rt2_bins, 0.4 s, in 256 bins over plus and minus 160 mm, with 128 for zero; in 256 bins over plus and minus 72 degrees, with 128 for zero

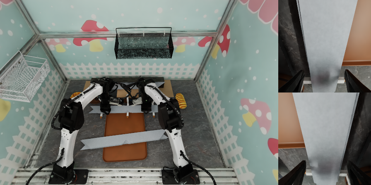R 420 -125 54, -1 -2 -100, 100 2 -1, 78. L 415 142 55, -1 1 -100, -100 -2 1, 78. Camera -119 -75 894, 63 0 -78, 0 -100 0

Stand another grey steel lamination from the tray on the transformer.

0 128 128 130 128 128 128 106 129 128 128 128 127 128 105
